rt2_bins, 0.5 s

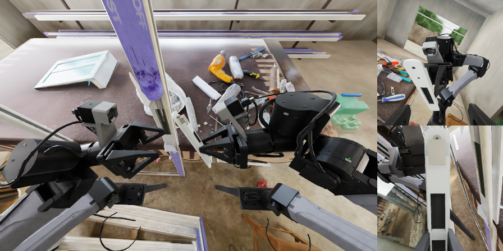R 139 -27 283, -4 96 -27, 86 -11 -50, 20. L 131 85 329, 15 -97 19, -89 -5 45, 69. Camera 57 9 552, 46 2 -89, 3 -100 -1

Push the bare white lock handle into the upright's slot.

0 121 132 133 134 127 132 255 127 127 129 126 129 125 63
